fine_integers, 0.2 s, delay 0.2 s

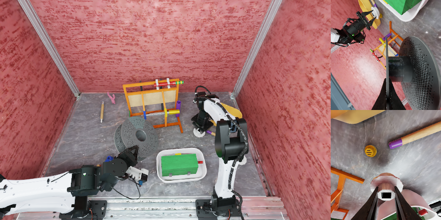R 372 -261 82, -2 0 -100, -76 -64 1, 32. L 187 61 238, 85 -40 -34, -1 63 -77, 3. Camera -131 -60 883, 63 -1 -77, -1 -100 0
37246,-26058,8215,28411,-13208,-256,3163,18697,6053,23843,-5289,19648,-9219,326

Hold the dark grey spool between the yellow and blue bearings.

37348,-24614,9978,28815,-13371,16,1914,18697,6045,23867,-5294,19646,-9241,0
